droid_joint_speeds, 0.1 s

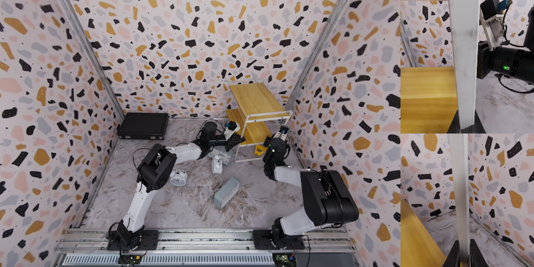R joints 2 89 34 51 35 2, 418 -381 207, 84 -54 -5, -54 -84 1, 9. L joints -41 130 92 32 42 3, 389 -186 205, 11 -99 -7, -99 -11 2, 11. Camera -110 27 807, 67 -1 -75, -1 -100 0

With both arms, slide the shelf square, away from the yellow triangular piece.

[-0.04, -0.18, -0.19, 0.04, -0.30, 0.00, 1.00, -0.16, -0.32, -0.52, 0.21, -0.41, -0.03, 1.00]
